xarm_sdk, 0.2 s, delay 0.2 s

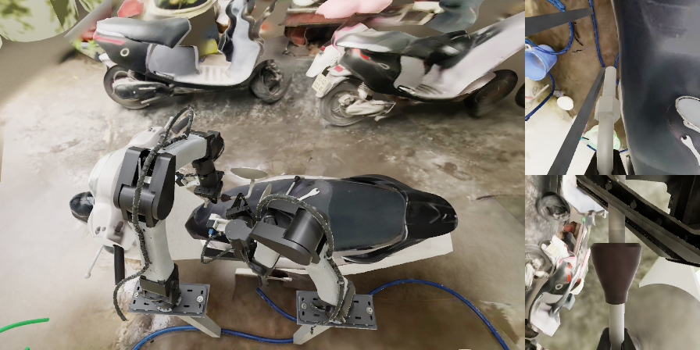R 292 56 1072, 98 16 -11, 5 35 94, 8. L 302 146 1030, -18 -10 -98, 97 -20 -16, 8. Camera -143 -36 1834, 57 3 -82, 6 -100 0
right.set_servo_cartesian([291.9, 55.9, 1072.4, 96.9, 19.6, 101.4])
right.set_gripper_position(73)
left.set_servo_cartesian([301.6, 146.0, 1030.4, -171.0, 7.3, 79.7])
left.set_gripper_position(69)

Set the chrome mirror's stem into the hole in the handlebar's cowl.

right.set_servo_cartesian([291.4, 54.7, 1071.7, 96.8, 19.5, 100.8])
right.set_gripper_position(431)
left.set_servo_cartesian([302.0, 147.7, 1033.3, -171.4, 7.6, 79.2])
left.set_gripper_position(0)
